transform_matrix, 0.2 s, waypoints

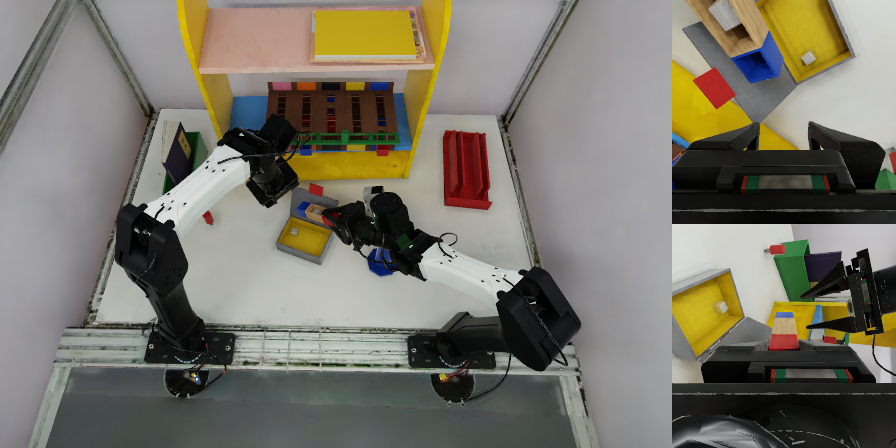R 263 -13 179, 50 78 -38, 25 29 92, 24. L 330 100 173, 25 -14 -96, -58 77 -26, 45. Camera -198 -24 969, 49 -1 -87, 1 -100 1
right matrix: -0.830 0.253 0.497 0.263 0.555 0.285 0.781 -0.013 0.056 0.924 -0.377 0.179; gripper: 0.024
left matrix: -0.776 -0.578 0.251 0.330 -0.620 0.772 -0.138 0.100 -0.114 -0.263 -0.958 0.173; gripper: 0.045

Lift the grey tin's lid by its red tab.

right matrix: -0.820 0.251 0.515 0.264 0.569 0.264 0.778 0.006 0.059 0.931 -0.359 0.127; gripper: 0.019
left matrix: -0.777 -0.578 0.249 0.330 -0.620 0.772 -0.141 0.100 -0.111 -0.264 -0.958 0.173; gripper: 0.046
